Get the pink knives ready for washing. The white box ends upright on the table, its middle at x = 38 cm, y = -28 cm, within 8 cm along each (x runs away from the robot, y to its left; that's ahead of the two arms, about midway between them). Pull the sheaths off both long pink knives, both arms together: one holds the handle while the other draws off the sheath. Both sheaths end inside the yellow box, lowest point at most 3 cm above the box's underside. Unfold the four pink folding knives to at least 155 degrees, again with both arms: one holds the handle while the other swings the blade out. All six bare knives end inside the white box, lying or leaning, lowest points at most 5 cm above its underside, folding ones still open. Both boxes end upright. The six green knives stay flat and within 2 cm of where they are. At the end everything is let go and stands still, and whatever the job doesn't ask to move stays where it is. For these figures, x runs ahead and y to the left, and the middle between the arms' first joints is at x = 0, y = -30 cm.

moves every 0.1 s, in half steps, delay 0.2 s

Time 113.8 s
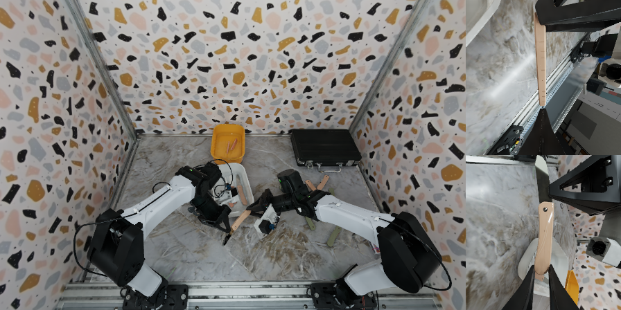C550 R517690345419557509451424543021 L499685323556575465564434461001

R495506476490490503490 L484506476491506507500
R498506480490492503490 L486506481493504508500
R500506485490496503490 L489506485495502507500
R502506490493498501490 L491506490495502507500
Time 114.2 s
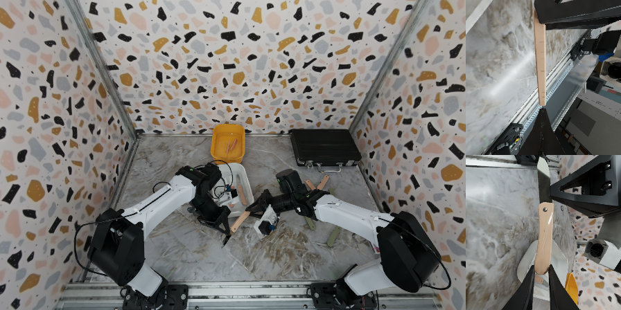C550 R516690344418557507450424542021 L498685321555575463564434461001

R502506494 L491506494
R503506497 L493506495
R503504499 L495504496
R503504499 L494504498
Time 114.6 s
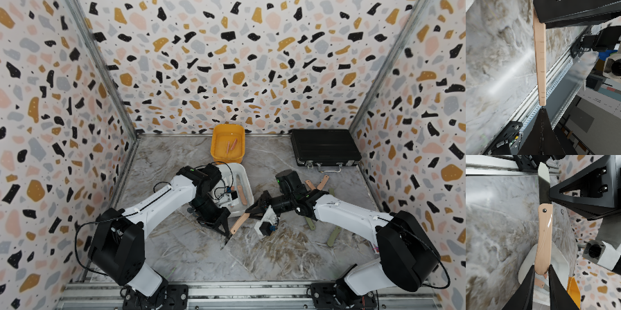C550 R516690343417556503450424542021 L498685320554574461564433461001

R503504499 L494504498
R502504501 L494504500
R504504502 L496504498
R503504503 L496504498
